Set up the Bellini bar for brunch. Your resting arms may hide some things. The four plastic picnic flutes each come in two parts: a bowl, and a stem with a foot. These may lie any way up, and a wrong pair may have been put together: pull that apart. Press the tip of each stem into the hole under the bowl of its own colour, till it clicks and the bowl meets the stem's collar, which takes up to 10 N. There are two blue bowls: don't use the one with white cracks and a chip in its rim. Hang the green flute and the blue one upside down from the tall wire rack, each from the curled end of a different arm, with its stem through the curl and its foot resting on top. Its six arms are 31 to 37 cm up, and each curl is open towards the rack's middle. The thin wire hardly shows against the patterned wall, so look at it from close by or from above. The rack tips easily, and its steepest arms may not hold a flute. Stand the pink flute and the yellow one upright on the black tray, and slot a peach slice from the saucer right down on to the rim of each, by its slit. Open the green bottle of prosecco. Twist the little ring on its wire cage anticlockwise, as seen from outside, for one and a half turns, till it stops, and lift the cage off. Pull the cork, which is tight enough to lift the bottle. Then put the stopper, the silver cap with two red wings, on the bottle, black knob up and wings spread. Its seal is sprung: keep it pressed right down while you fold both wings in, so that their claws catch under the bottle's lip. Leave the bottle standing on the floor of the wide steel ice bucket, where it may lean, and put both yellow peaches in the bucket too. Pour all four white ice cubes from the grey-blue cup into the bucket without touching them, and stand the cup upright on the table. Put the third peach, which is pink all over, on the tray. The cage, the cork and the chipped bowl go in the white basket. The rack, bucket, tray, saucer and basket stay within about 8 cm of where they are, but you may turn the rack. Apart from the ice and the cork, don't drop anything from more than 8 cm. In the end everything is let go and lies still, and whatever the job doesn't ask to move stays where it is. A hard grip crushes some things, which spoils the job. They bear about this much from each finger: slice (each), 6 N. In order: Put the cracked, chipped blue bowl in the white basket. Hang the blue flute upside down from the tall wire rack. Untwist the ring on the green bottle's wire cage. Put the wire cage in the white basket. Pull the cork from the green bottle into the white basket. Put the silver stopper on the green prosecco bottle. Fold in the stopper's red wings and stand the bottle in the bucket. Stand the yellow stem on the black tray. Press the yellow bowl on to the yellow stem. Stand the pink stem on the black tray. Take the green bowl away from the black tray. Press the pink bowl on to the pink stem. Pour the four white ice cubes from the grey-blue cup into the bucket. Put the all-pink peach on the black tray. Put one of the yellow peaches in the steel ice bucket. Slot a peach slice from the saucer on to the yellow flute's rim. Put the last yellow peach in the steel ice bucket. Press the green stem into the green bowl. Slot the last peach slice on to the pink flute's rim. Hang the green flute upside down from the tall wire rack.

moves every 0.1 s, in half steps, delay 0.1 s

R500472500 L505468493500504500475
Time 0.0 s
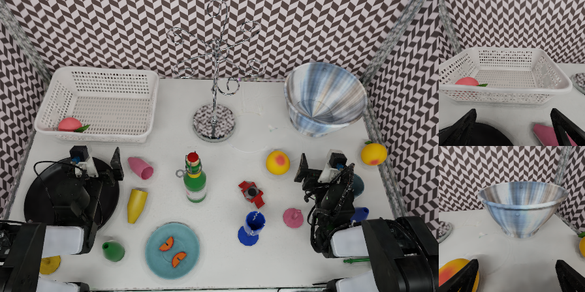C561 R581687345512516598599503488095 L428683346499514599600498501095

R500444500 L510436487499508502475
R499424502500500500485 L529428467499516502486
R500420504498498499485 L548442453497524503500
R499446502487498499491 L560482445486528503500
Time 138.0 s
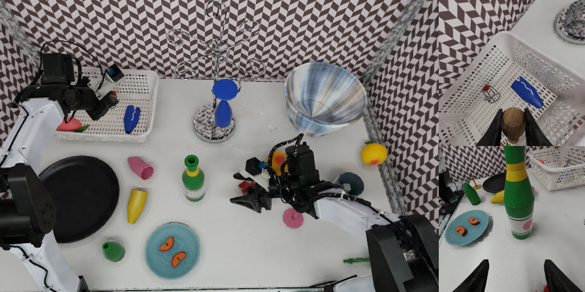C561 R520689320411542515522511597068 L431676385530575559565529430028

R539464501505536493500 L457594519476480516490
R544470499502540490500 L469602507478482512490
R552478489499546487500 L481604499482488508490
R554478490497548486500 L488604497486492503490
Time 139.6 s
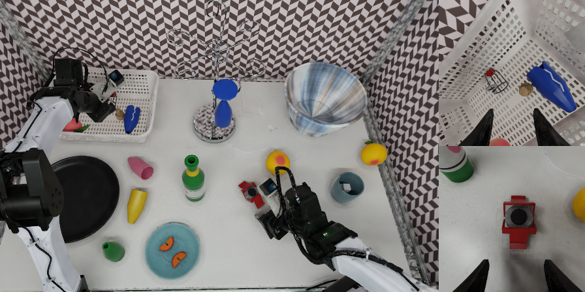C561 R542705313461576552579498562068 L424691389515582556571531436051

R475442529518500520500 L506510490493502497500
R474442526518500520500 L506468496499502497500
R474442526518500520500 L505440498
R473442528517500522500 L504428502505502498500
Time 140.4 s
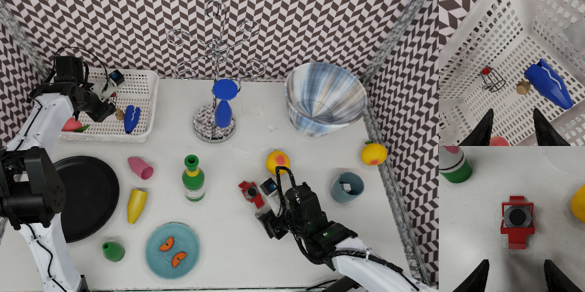C561 R543704313462576552579498561068 L424689388515584552571528435051

R474442526518500520500 L504440495
R472442525517498522500 L504442495
R472442525517498522500 L503456497
R472442525517498522500 L506468496503502497500
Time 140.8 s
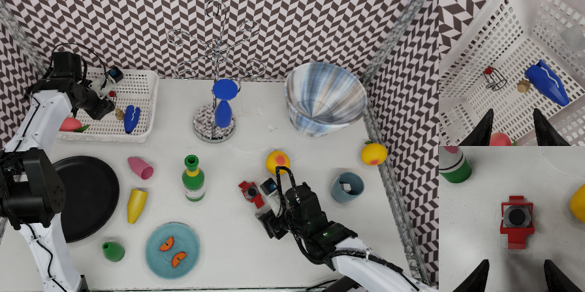C561 R543704313462576552579498561068 L424687388515584552571527435051

R474442526518498520500 L505468498
R474442526518498520500 L505468498
R474442526518498520500 L505468498
R474442526518500520500 L505468498
R474442526518500520500 L505466498
R475448524516498520500 L505468498
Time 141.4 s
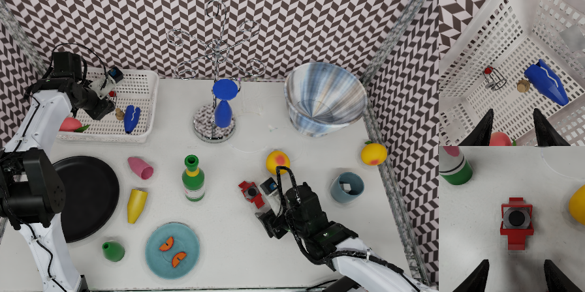C561 R542703314461574554579497561068 L424687388515584552571527435051

R476454520512498518500 L505468498
R477456519510498517500 L505466498
R477458519510498517500 L505466498
R477458519511498515500 L507468499
R477458519511498515500 L507468499
R479458519511498515500 L505466498
R479458519511498515500 L505468498
R479458519511498515500 L505466498
R479458519511498515500 L505468498
R479458519511498515500 L505466498
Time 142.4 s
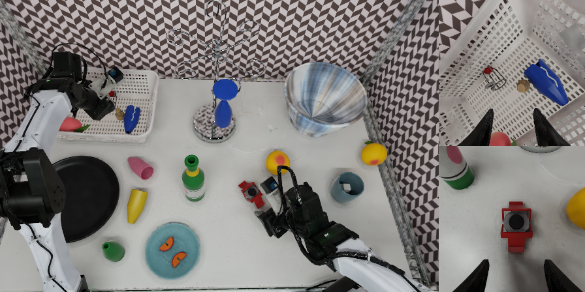C561 R542702314460574555579498561068 L424687388515584551571527435051

R480460518511498515500 L507466499
R483466515508498512500 L507466499
R489476511506500507500 L505466498
R493486506 L505466498
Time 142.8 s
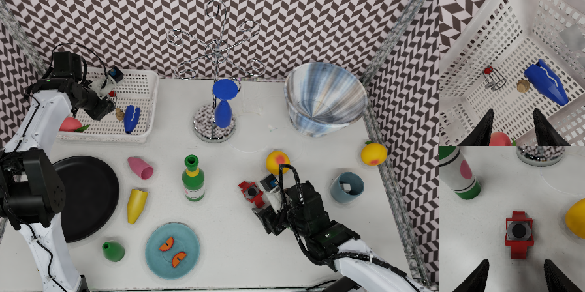C561 R539699316456570556578500562068 L424687388515584551571527435051

R496490505 L505466498
R498490506 L507468499
R500490506 L505466498
R500490506 L505466498
R500490506 L505468498
R498490506 L505466498
R498490506 L505466498
R500490506 L505466498
R500492506 L505466498
R500492506 L505466498
R498492506 L507466499
R498492506 L506466500
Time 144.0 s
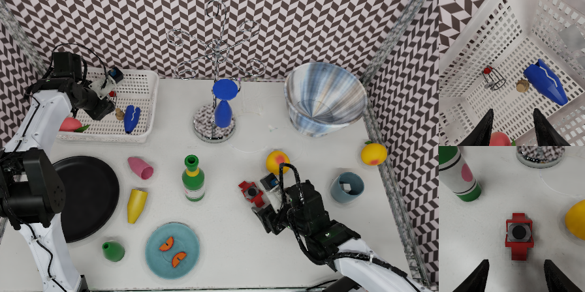C561 R539698316455569557579500562068 L424687388516585551571526434051

R498492506 L504468502
R500492506 L502470501
R500492504 L502472501
R500494504 L502472501
R498494504 L502472501
R498494504 L502472501
R498494504 L502472501
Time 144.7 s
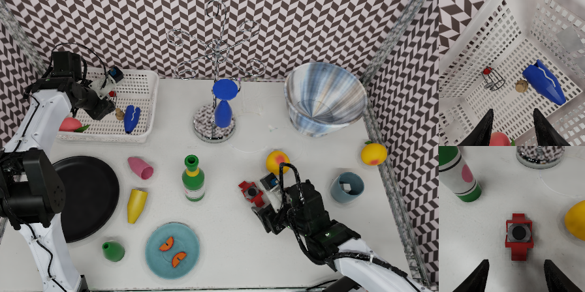C561 R539698316455569557579500562068 L425686388516584551571526434051

R500494504 L499474502
R500494504 L499482502
R500494504 L499494502
R498494504 L500504500
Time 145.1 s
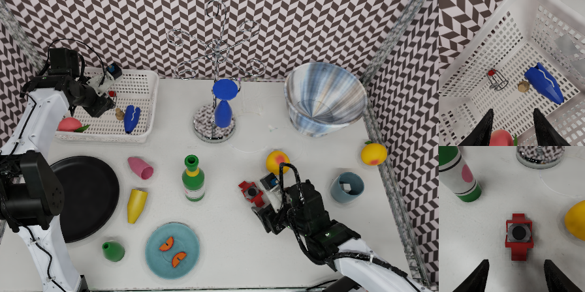C561 R539698316455569557579500562068 L425682388517583554570528435051

R498494504 L500506500
R498496504 L500506500
R501496503 L500506500
R501496503 L500506500
R490512520 L500506500
R480526537500504500500 L500506500
R476538548 L500506500
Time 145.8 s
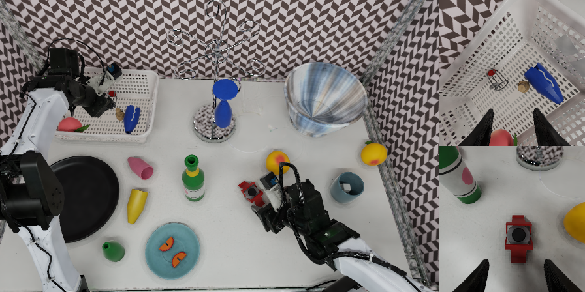C561 R538699318455569557579501561068 L425682388517583553570528435051

R476536548501506498500 L500506500
R473522545506504500500 L500506500
R472518542507502503500 L498506499
R481512529507502503500 L498506499
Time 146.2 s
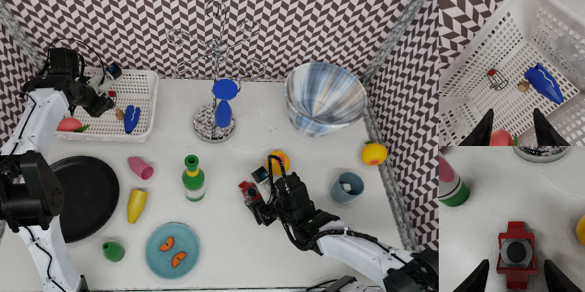C561 R534706324457571556580501560068 L425682388517583553570528435051

R490506518 L500506500
R496498509504502500460 L500506500
R498500504503500499460 L500506500
R499504502501500498460 L500506500
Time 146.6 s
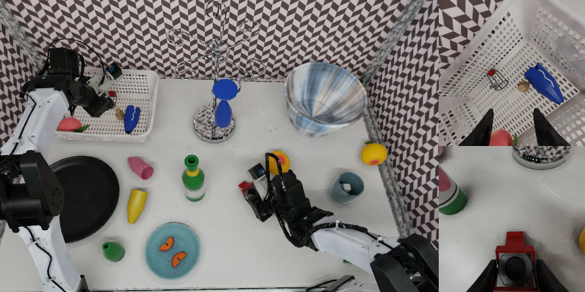C561 R533706326456569558580501560045 L425682388517583553570528435051

R500506500499500497460 L500504500
R500506500499500497460 L500506500
R500506500499500497460 L500504500
R500484500 L500504500
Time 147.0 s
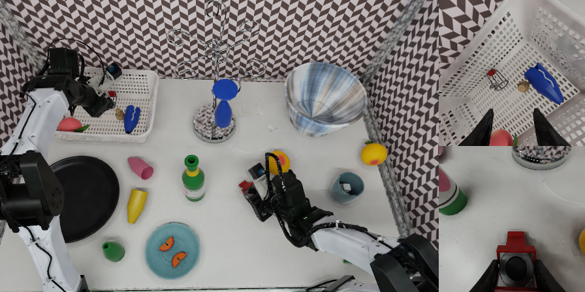C561 R533706326456569558580501560045 L425682388517583553570528435051

R500460500 L498506499
R500440500 L498506499
R501430498 L498506499
R506462492 L500506500
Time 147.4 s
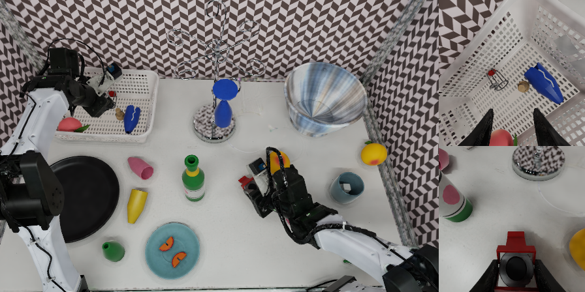C561 R532696328455566560580500560045 L425682388517583553570528435051

R508496486492500492490 L500506500
R510520482490500492490 L500506500
R508520486492500492490 L500504500
R506514490495500496490 L500504500
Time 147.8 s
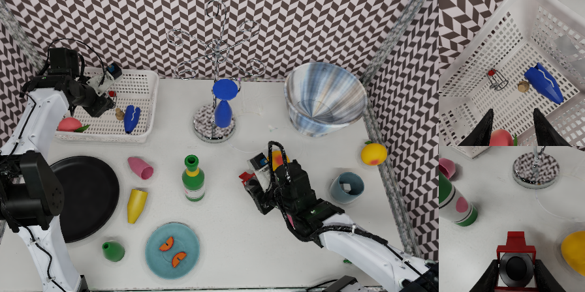C561 R533694327455568559580501560045 L425682388517583553570528435051

R506512492 L500506500
R503510493 L500504500
R505510493 L500504500
R505510493 L500504500
R505510493 L500504500
R505510493 L498504499
R505510493 L498504499
R505510493 L500504500
R502510494 L500504500
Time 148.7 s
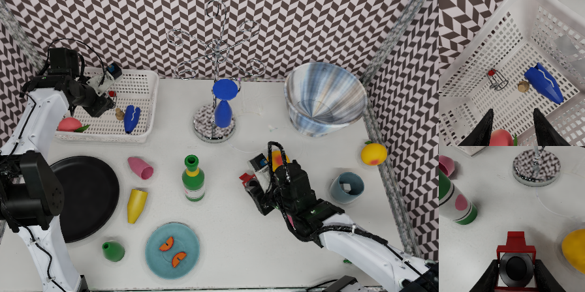C561 R533695327456568558580501560045 L425682388517583553570528435051

R502508494 L500504500
R502508494 L500504500
R502508494 L500504500
R502508494 L500504500
R502508494 L500504500
R502508494 L500504500
R502508494 L500504500
R502506496 L500504500
L500504500
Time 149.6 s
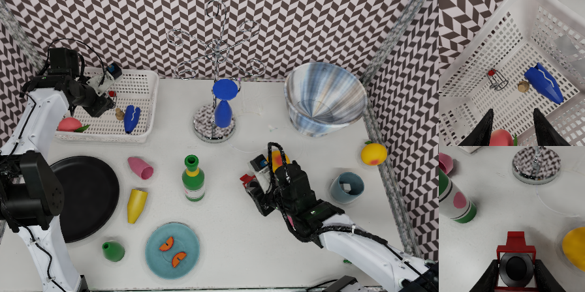C561 R533696326456569558580501560045 L425682388517583553570528435051

L498504499
L498504499
R484474496 L516494478499508493460
R470448490 L533482457499518487460
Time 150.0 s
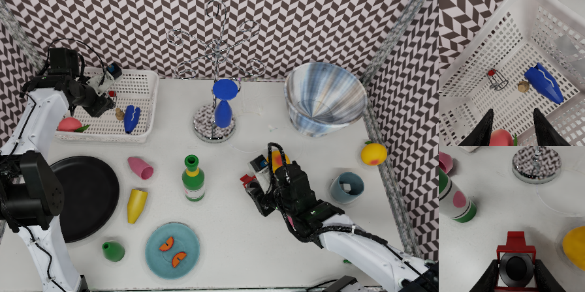C561 R533696326457570557580500560045 L425682388517583553570527435034

R461426490 L543474442499524482466
R457406499503514503490 L552454433502530479487
R462408502499526502490 L557444431503532477500
R468420498494534498490 L555450430503532477500
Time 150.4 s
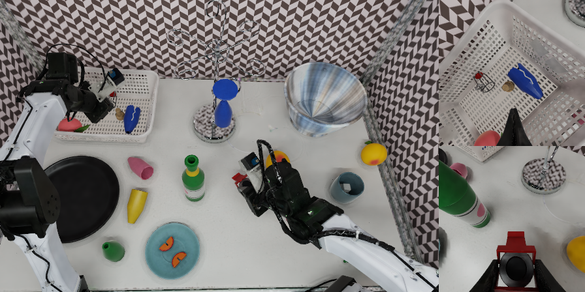C561 R524684323456569558580500560045 L432679379531581550565520427000

R474424500493540497490 L554458427499532476500
R478428502493544497490 L556466423497534475500
R481440503491544496490 L554468423497534477500
R481440503492546494490 L555466419497534475500
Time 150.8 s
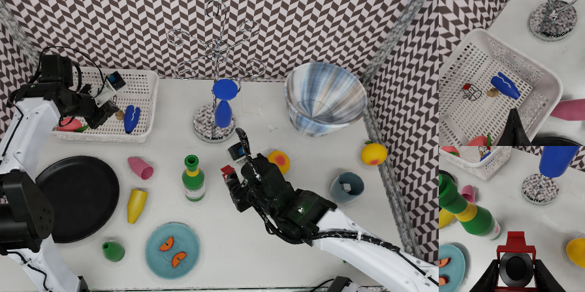C561 R516670322464569563587501549045 L439673370546577544556514418000

R481436503492548494490 L556462417499534476500
R481436503493546495490 L555462419499532476500
R482436501493546495490 L556460417500534474500
R484438498492546492490 L559460416498534473500
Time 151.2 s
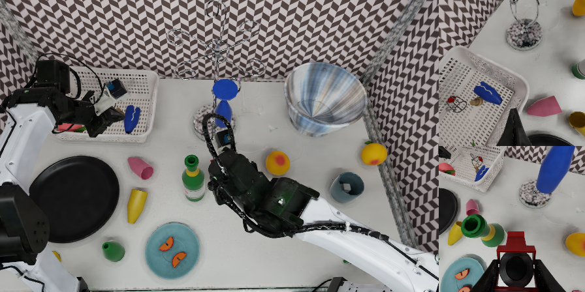C561 R509659322475571566594503533045 L446667360559571538545509411000

R484444498493544491490 L558464418498534473500
R481448494493544491490 L559462414496534472500
R480452492494546489490 L563462411496536472500
R480456490494544489490 L562462413496534472500
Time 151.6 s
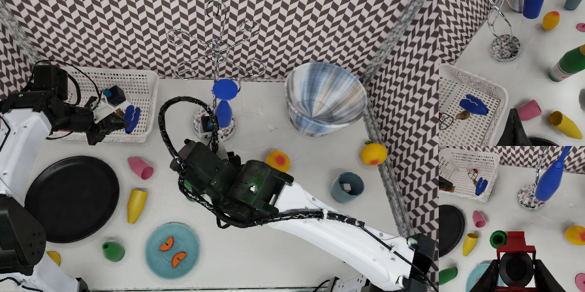C561 R499647322486573567599504517045 L452662350571564529533505406000

R479490483496534488490 L564460409496536472500
R487524479497524486490 L561460411496534472500
R490540478498518484490 L557462415496532474500
R493530491501514487490 L543472433496524479500
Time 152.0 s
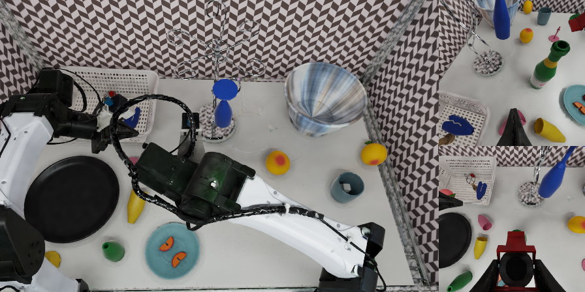C561 R492647318494575566600502506045 L460656341581556517519503402000

R499512502503512493490 L535474441495522481500
R510500506505510493490 L531478446494518482500
R513494510506508496490 L530480448494518482500
R511496511507506494490 L529480451496516483500
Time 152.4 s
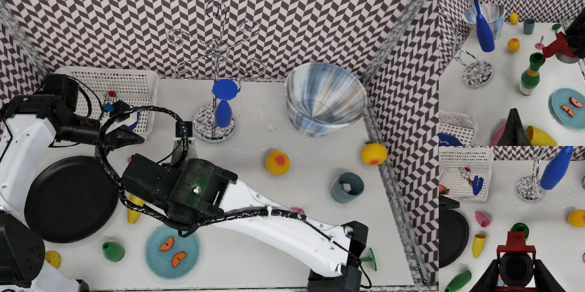C561 R491649316496576565600502504045 L464654335585551510511502401000

R510498508505506493490 L525480454495514485500
R510498508505504493490 L521482459495512487500
R510498508505504493490 L521484461495512487500
R509498510505504493490 L520484463494510489500
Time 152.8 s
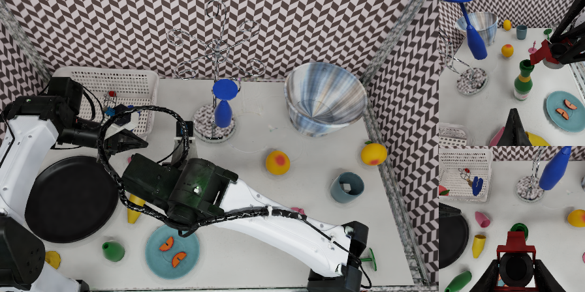C561 R491649316497576565600501504045 L467652332588548506506502400000

R509498510505504493490 L520484463494510489500
R509498510505504493490 L516486466494510489500
R509498510505504493490 L512488470495508491500
R509498510505504493490 L508490475495506491500
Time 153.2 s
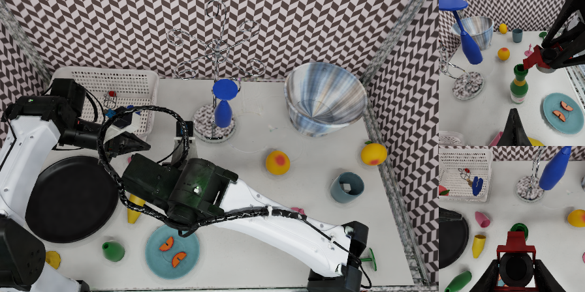C561 R491649317497576565600501503045 L468651330589546503503501400000

R507500509504504495490 L508492480494504493500
R506502507504504495490 L508492480494504493500
R505504504 L508492482494504493500
R503502503 L508492482494504493500
